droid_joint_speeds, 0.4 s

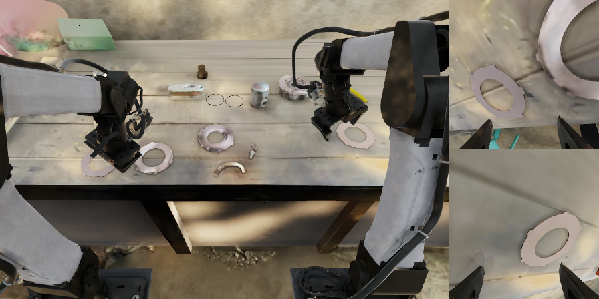R joints 0 121 88 -55 23 -25, 404 -316 41, 5 -38 -92, 40 -84 36, 77. L joints -6 94 54 -42 -18 27, 301 273 46, 16 30 -94, -50 -80 -34, 66. Camera -84 -2 559, 63 0 -78, 0 -100 0

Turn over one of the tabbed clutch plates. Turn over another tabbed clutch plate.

[0.02, -0.06, 0.18, -0.24, 0.01, 0.02, 0.03, 0.28, -0.14, -0.17, 0.45, 0.79, 0.23, 0.44]
